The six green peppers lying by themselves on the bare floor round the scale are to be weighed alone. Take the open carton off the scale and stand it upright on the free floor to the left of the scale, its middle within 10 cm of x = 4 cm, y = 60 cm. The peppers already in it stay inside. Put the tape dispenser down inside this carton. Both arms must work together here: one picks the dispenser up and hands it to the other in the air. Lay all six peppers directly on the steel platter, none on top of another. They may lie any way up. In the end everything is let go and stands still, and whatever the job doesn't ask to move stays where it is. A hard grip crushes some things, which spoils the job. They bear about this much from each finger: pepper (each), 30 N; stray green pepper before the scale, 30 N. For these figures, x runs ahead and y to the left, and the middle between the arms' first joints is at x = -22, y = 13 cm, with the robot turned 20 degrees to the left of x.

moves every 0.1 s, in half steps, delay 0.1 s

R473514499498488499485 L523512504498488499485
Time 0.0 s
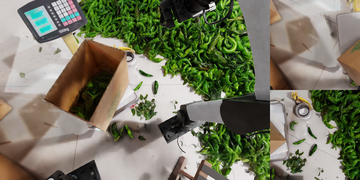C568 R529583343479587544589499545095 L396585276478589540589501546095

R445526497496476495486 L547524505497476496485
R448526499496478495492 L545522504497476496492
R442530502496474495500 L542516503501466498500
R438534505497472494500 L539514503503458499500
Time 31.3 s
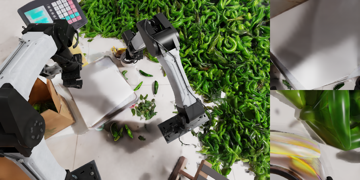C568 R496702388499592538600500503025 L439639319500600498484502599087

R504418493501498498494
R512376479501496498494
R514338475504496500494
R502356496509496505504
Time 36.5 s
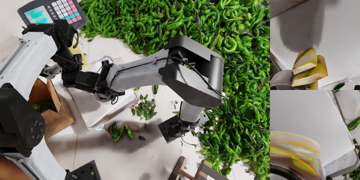C568 R473654313494592539598498520025 L439639319500600498484502599087

hold
hold
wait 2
L505524496500496500495
L509540491500494500495
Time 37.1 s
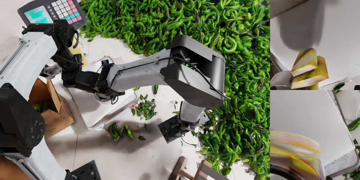C568 R473654313493592539598499520025 L439640318500600498484502599086

L511550492503492499492
L514540503504492500492
L511528513509494500492
L506520517509496500492
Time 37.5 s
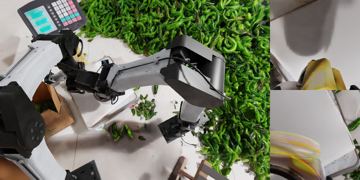C568 R473654313493592539598499520025 L440648315500600495481505598076

L504520514509496500492
L502518513507498499492
L503518511504498500492
L503516511504498500492
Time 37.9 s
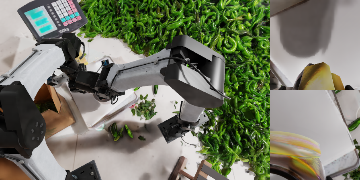C568 R473654313493592539598499520025 L441651315500600497480503598066

L502516508504498500492
L503514504502498501492
L502508505502498501492
L503504506502498501492
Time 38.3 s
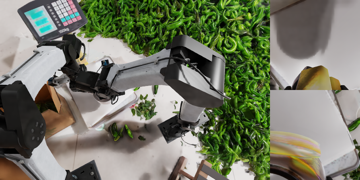C568 R473654313493592539598498520025 L441653316500600498480502598053

L503502504500500500492
L502502501500500500492
L503500499498500499492
L503502499498500499495
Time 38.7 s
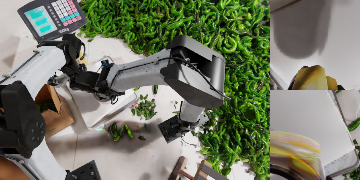C568 R473654313493592539598498520025 L441653317500600499480501598048

L503500499498500499495
L503500499498500499506
hold
R501500498500500500540 L502500501498500499490
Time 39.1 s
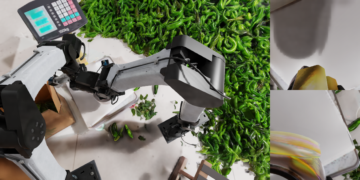C568 R473654313493592539598498520025 L441653317500600499480501598048

R501498498500500500540
R504478489498500499527
R510458478
R520440468 L498502504
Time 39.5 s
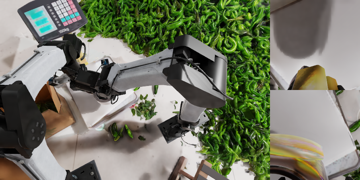C568 R473652313492592539598500520065 L441652316500600499480501598048

R526430462 L498502504
R557444472497502494500 L472486501500494504490
R582462484495506488500 L448468499501488507490
R593480492493506487500 L437458498501486507490
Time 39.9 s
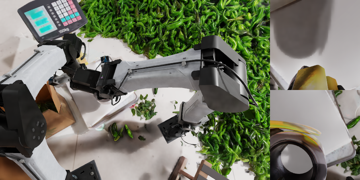C568 R475640309487591539598505521067 L440652317500600498480502598048

R598492508491508484500 L432442487501482510490
R597498526489510483500 L437426477500480512490
R594496533488510484500 L446412470502480513490
R574500520487502486500 L459414475503484511490
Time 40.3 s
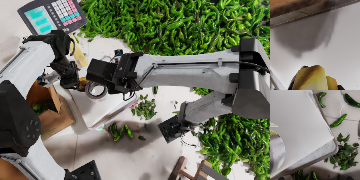C568 R487635312490591539599505513067 L431647316497600496471503596048

R566512513487500486500 L457408474506482510490
R561524513484498487500 L453408469505480512490
R566534516484500487500 L448404462502476513490
R552528510485498490500 L455418466502480513490
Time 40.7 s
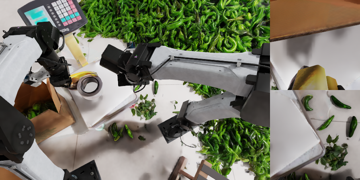C568 R497634318494593537600503508067 L426636314493600497463500593048

R542532507486498492500 L449420465504480514490
R538538510488498493500 L443424459502480513490
R544548515487500495500 L433418456501476514490
R533538511489498496500 L442428464504480514490
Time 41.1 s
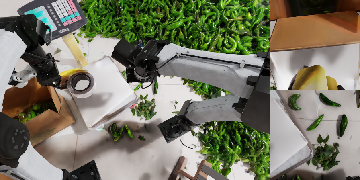C568 R505638321498594533600501504067 L419627310489599495453499588048

R524540511489498499500 L438434459504480514490
R521546512491498500500 L434442454503480515490
R529560514489502499500 L420442451503478515490
R522550510489500499500 L431448460505482516490
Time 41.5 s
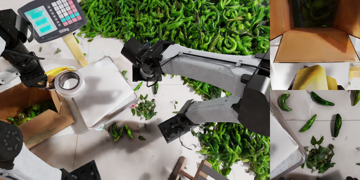C568 R510643324499595531600501501067 L412621307486599494446497584048

R518552510489498499500 L428452460505482516490
R515558510488498500500 L426458459505484516490
R524570511487500499500 L416460458505480516490
R517560507489500499500 L425464461506484515490
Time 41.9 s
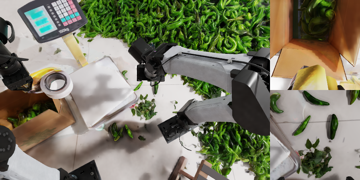C568 R514649326500596529600501497067 L401618302482598492437495578048

R514558508490500501500 L424464463505486516490
R513560509490500501500 L424466463505486516490
R521570512488502500500 L414462462506486519490
R515558506488500500500 L427466467505488516490
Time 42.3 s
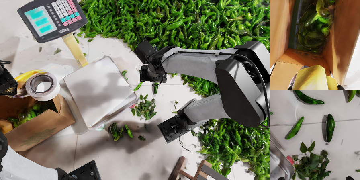C568 R519659329502597526600500493067 L388616296479597489428492569048

R516562509490500501500 L430472470503494515490
R520570513490502501500 L433478472502498513490
R522572510490502501500 L439482478502500513490
R524578511488502500500 L429486475501502510490
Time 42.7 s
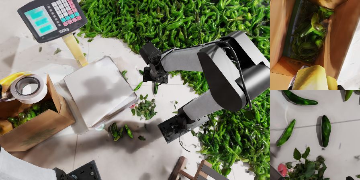C568 R522666331503597523599500490067 L380614292476597489424489564048

R521580516491502504500 L426492477501504510490
R517572514491500504500 L434494484501506510490
R518574510491500504500 L445520488501506507490
R512570511494498503500 L455544494501508507490
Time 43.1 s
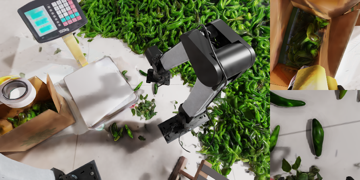C568 R528678334505598518599498484067 L370613287475596489423487562048

R510564508494498503500 L468570496501508507490
R507554504494498503500 L477586496501506507490
R501534503495498504500 L478556502506504510490
R499524497495496504500 L477544508510504515490
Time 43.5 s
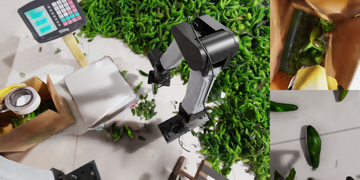C568 R530686336505598517598498483067 L369627284478596485423493564048

R498518492494496503500 L476544510512504516490
R498516487492496502500 L482554504510504515490
R500516484490496501500 L484560500509504512490
R501516482490496501500 L480560503510502515490
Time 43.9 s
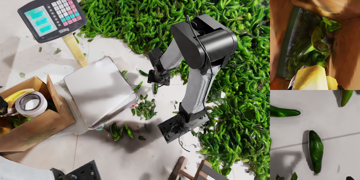C568 R529686338503598519599500483067 L369637284478596485424493564048

R501514485491498500500 L478556506510502515490
R500508491494498499500 L478562506510502515490
R500504496 L478570506508502514490
L480566503508502511490
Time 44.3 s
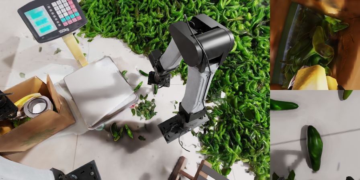C568 R530688336503599516599499484067 L369649283476596487424490564048

L480570503506502510490
L481568501504502509490
L481564501504502509490
L484546500502502508490
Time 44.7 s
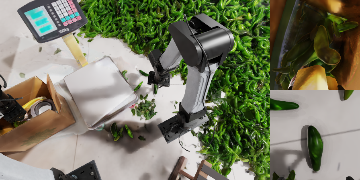C568 R529688336503599515599499484067 L370660283476596488424489564048

L484538500502502508490
L485532499502502508490
L487534495502502508490
L489534491502502505490
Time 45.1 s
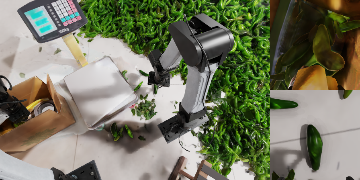C568 R530688335503599515599499484067 L369666284475596489424487564048

L490530492500502504490
L489526491
L490524492500502504490
L491524491
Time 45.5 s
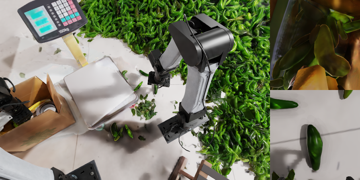C568 R530688335503599515599499484067 L369670284474596489424487564048

L492524489
L492518489
L492512489
L492508489
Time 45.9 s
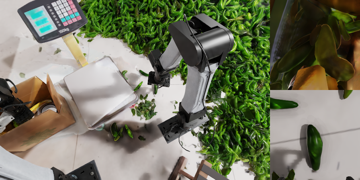C568 R530688335503599515599499484067 L369672284474596490424487564048

L492508489
L492508489
L493506492
L493502496
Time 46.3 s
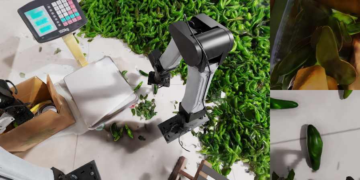C568 R530688335503599515599499484067 L369673283474596490424487564048

L496500500
hold
hold
hold
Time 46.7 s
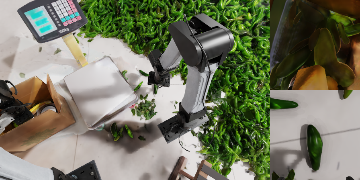C568 R530688335503599515599499484067 L368673283473596490425485565048

hold
hold
R502530505502496501495 L503498499500500500517
R503560511500492500495 L502498501500500500517
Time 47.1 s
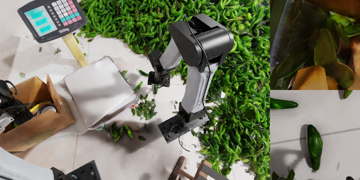C568 R530689335503599515599499485066 L368673283472596490425485565049

R500556512502492501492 L502498501500500500513
R497552521505494503492
R491548536511496506492
R492548535511498506492 L500468500
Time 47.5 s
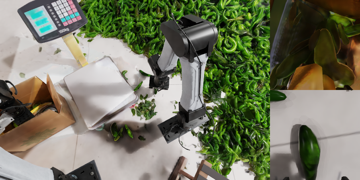C568 R531698334505599511599497487057 L368673283472596490425485565063

R495540522507498504492 L499438502500502500500
R493520517506498506492 L497430505
R492512518506498506492 L491406511503504504500
R495510513504498505492 L491396511503506504500
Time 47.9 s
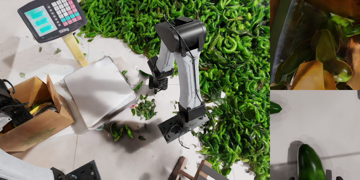C568 R530705337504599513599498487044 L368668282473596489425487565063

R498512508503498504492 L496400507501506503500
R499512502501498503492 L500396504501506503500
R499510502501498503492 L502394501
R498508504501500503492 L503402499498506499500
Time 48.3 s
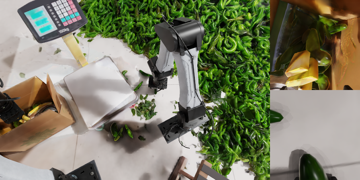C568 R530707339504599515599498487033 L367655284471595491426484566063

R499510502501500503492 L515400497498510499500
R500512500501500503492 L531400494497514501500
R500512500501500503492 L534412492496516500500
R502512501500500500492 L552420492497522501500
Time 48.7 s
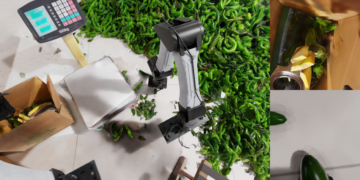C568 R530707339503599515599499488026 L368643284471595491429485569063

R503514499500500500495 L564430492497528501500
R502516501500500500495 L569442488497528501500
R502516501500500500506 L578458483495530502500
R502518501 L582472479495532502500
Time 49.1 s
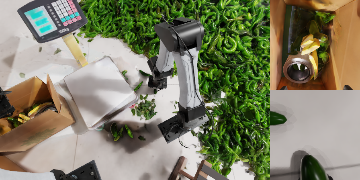C568 R530707339503599515599499488026 L377633284469595495438484577063

R502518501 L587480479495532502500
R495496497502496501500 L588480482496534503500
R488472493502494501500 L586480486498534504500
R483454489500492500500 L585484483496532503500
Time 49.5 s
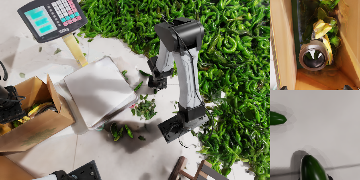C568 R530707339503599515599499488026 L391631281468595498453486587063

R472436485500488500500 L586488481496532503500
R462428486502484501500 L586490481495532504500
R466440479497484501500 L577492481495530504500
R466444470494484499500 L577496481496528503500
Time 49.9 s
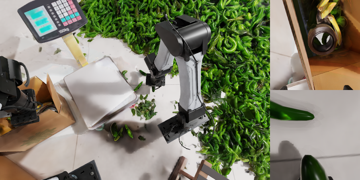C568 R525698340500598518600501494026 L406630280467595503471487595063

R464444466492484498500 L577498481498528504500
R465448469495486497500 L565500481498522504500
R456442476496484498500 L567502482498522504500
R453440478496484498500 L567508482498522504500
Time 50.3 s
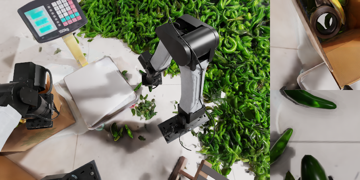C568 R518690336500599516600500504026 L418631278467594507489489599063

R461450483498488499500 L553508483499516502500
R457448483498486499500 L557516483499518502500
R455446478496486498500 L561520485501520503500
R460454481498488499500 L553520486501518503500
